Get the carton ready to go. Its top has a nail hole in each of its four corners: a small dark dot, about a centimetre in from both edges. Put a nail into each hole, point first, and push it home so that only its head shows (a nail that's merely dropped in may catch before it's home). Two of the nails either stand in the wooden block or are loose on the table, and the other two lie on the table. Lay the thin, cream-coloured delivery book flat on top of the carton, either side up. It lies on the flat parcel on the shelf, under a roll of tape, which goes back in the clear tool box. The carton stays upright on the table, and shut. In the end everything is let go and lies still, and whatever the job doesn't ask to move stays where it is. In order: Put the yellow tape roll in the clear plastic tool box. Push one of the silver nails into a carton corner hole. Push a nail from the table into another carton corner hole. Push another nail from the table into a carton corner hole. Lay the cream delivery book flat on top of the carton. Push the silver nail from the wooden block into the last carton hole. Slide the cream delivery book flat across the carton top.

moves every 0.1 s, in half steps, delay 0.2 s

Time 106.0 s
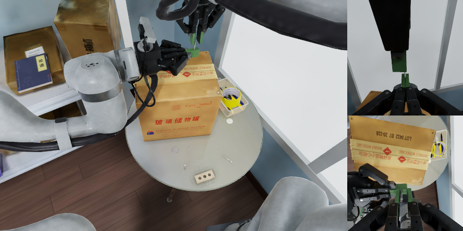C557 R518599376500600499595500531016e567539267 L520606375595501531531499405002e380598277

L503504513
L501500508
L499498504
hold
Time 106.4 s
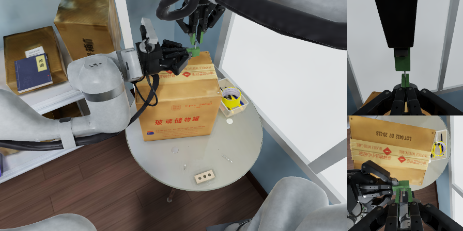C557 R518599376500600499595500531016e567539267 L521607377595500532532500405002e380601279

hold
hold
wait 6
R501500498502500501484
R501500498502500501484
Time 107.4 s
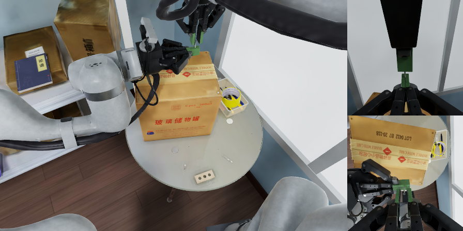C557 R518599376500600499595500531016e567540267 L521607377595499532532500405002e380602280

R501500498502500501487
hold
hold
hold
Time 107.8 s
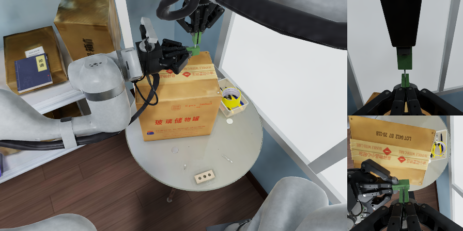C557 R518598376500600499595500531004e567540267 L521606377595499532532500405002e380602280

hold
hold
hold
hold
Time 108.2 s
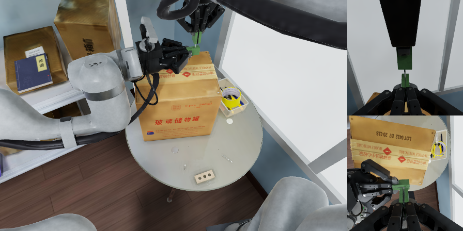C557 R518598376500600499595501531004e568540267 L521606377595500532532501405002e380601279

hold
hold
hold
hold
